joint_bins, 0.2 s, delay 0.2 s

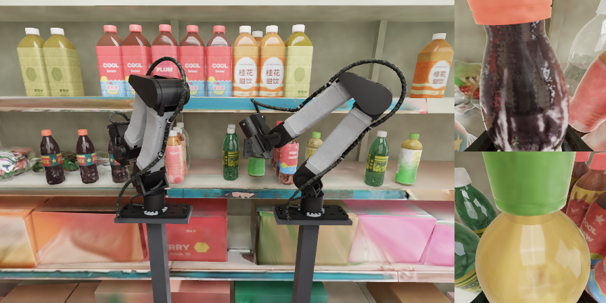R joints 58 58 17 7 55 32, 247 -95 137, 95 -3 -32, -5 -100 -5, 63. L joints 49 64 7 34 48 16, 265 341 117, 96 -4 -26, -3 -100 4, 61. Camera -654 8 391, 96 1 -28, 1 -100 0

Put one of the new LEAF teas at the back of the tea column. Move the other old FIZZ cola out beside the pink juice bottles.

99 175 136 196 95 111 58 128 139 126 137 124 126 56
